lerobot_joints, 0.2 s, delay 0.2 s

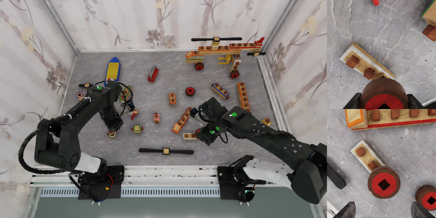R joints 42 66 44 -53 -3 -10, 168 -154 92, 16 20 -97, 77 -63 0, 69. L joints -15 85 55 -66 -3 40, 211 264 73, -7 8 -99, -81 -59 1, 51. Camera -127 9 879, 47 2 -88, 1 -100 -2
{"right_j1.pos": 42.1, "right_j2.pos": 66.2, "right_j3.pos": 43.9, "right_j4.pos": -52.5, "right_j5.pos": -2.9, "right_j6.pos": -10.1, "right_grip.pos": 72, "left_j1.pos": -15.4, "left_j2.pos": 85.5, "left_j3.pos": 55.0, "left_j4.pos": -65.5, "left_j5.pos": -2.5, "left_j6.pos": 40.4, "left_grip.pos": 53}

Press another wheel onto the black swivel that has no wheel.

{"right_j1.pos": 42.1, "right_j2.pos": 66.2, "right_j3.pos": 43.9, "right_j4.pos": -52.5, "right_j5.pos": -2.9, "right_j6.pos": -10.1, "right_grip.pos": 73, "left_j1.pos": -14.0, "left_j2.pos": 83.7, "left_j3.pos": 53.2, "left_j4.pos": -65.6, "left_j5.pos": -3.3, "left_j6.pos": 42.1, "left_grip.pos": 11}
